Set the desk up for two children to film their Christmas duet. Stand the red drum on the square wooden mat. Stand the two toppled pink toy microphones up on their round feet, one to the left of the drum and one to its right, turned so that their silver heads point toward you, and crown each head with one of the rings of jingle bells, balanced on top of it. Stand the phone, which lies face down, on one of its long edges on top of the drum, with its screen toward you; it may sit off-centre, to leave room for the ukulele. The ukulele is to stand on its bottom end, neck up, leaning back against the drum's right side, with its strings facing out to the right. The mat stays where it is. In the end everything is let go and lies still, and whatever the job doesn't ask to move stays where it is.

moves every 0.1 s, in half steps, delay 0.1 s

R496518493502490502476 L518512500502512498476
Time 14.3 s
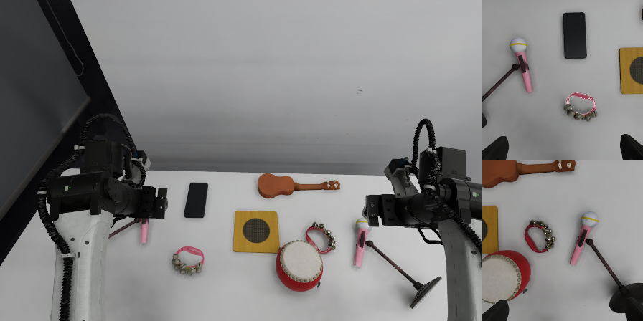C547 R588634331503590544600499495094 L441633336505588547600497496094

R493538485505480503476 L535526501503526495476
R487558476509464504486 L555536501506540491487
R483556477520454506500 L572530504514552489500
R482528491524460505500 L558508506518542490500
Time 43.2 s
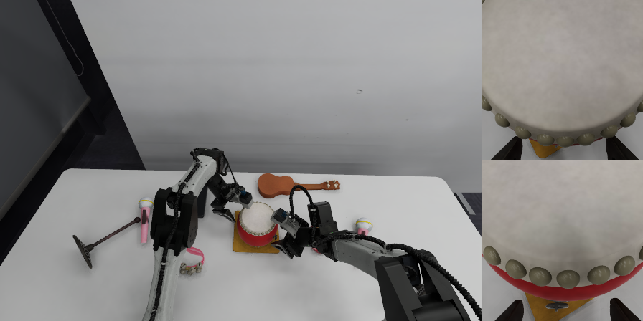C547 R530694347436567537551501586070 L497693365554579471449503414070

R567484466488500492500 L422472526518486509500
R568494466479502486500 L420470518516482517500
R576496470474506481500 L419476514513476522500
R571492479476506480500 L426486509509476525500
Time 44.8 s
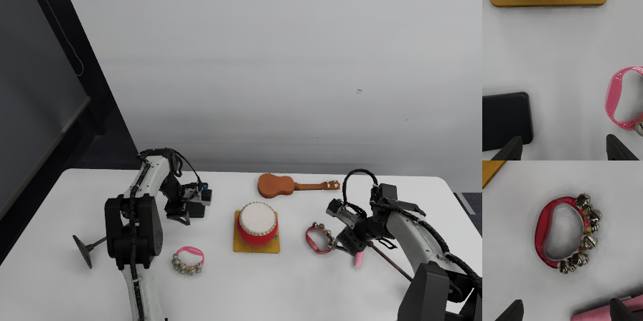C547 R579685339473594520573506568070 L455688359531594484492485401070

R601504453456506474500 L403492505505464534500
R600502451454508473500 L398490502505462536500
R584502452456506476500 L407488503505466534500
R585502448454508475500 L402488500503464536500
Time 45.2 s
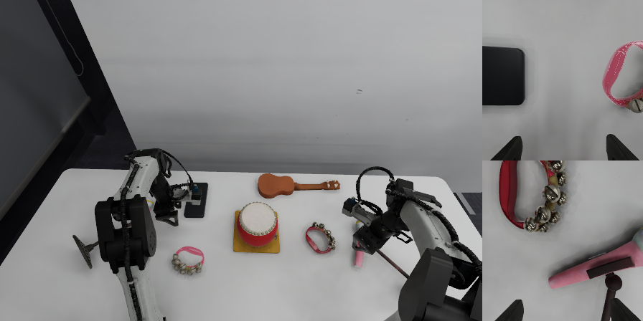C547 R594685337485598509578506562070 L443687358522596485508483402070

R587500446450508474500 L396486499504462538500
R574502452457506478500 L410486500505468534500
R571500449455508479500 L403482497503466534500
R570498445450510477500 L399480494503464536500
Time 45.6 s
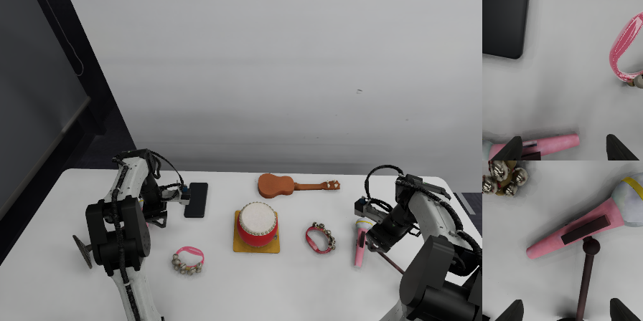C547 R605684335496600497582505557070 L433687356513598485523482404070

R562498453455510481500 L410480498503468534500
R559498451453512481500 L401476496503466536500
R557496448453512481500 L395474495502464538500
R547496452458510484500 L407476496503468534500
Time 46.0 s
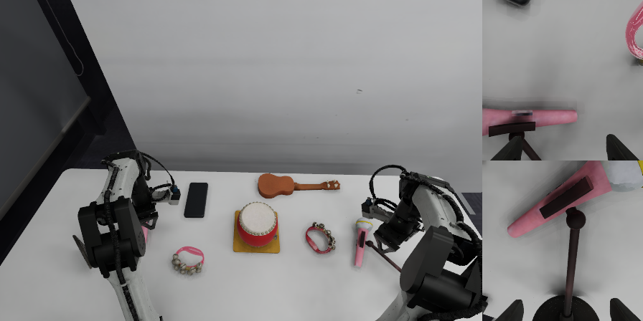C547 R612684333504599484584505553070 L422687354504599484537483409070

R534498454465508489500 L400478492499464537500
R520500457472506493500 L400484490497464535500
R515500464477504497500 L409486492497468533500
R514500469479504496500 L410494490496468531500
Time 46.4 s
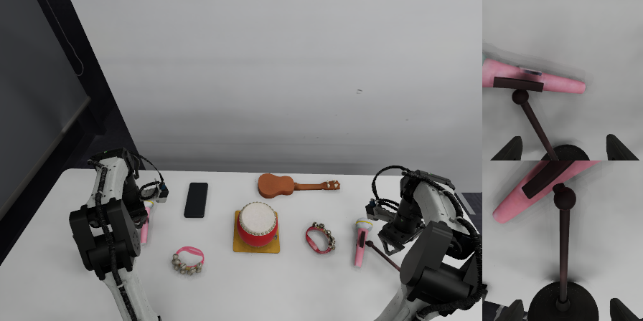C547 R616684331508597477586505551070 L411683353495599484551489415070

R512500471479504498500 L418504488493472528500
R512500471479504498500 L425506491493474528500
R509502474482502500500 L429504494493476526500
R504500479485500499500 L438504496495478524500
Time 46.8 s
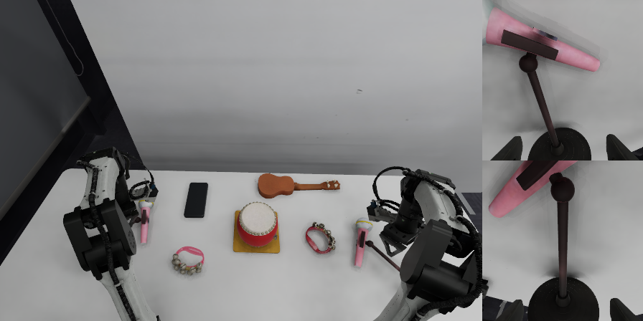C547 R617684329509596472587506549070 L403682351488597481561492421070

R499498486492500500500 L442504496496480521500
R499498494 L448504494496482519500
L448504494496484519500
L449504498498484519500
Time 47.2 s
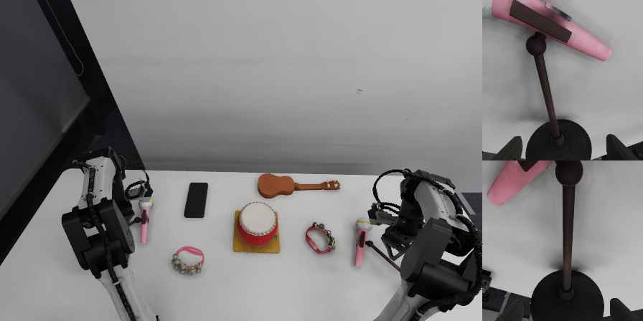C547 R618684327509594467587508549070 L399682351485596478566493425070

L448504496498484519500
L453504497497486517500
L457504499497488517500
L463506499497490515500
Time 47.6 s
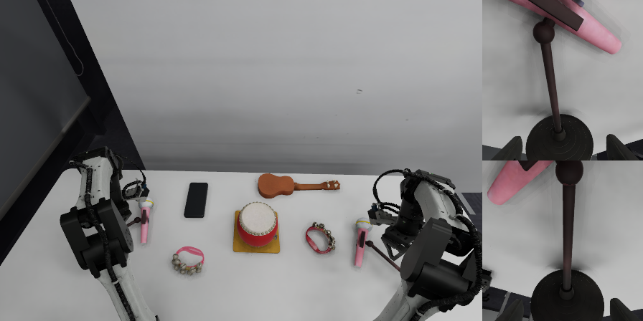C547 R618684327509594467587508549070 L396682350483596477569495427070

L467506501499490515500
L467506501498492513500
L468506502498492513500
L472506502498494511500
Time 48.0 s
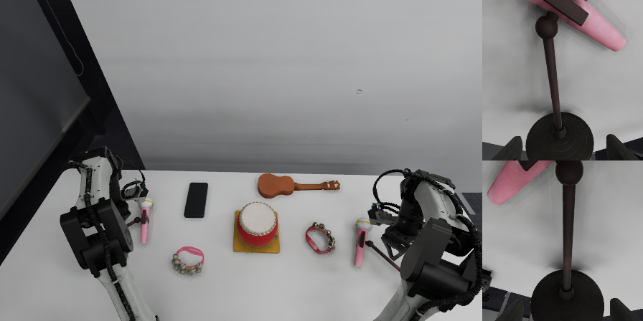C547 R618684327509594467587508549070 L395682350482595476570495429070

L480504502500496508500
L490500502501498506500
L495498505
L497500507
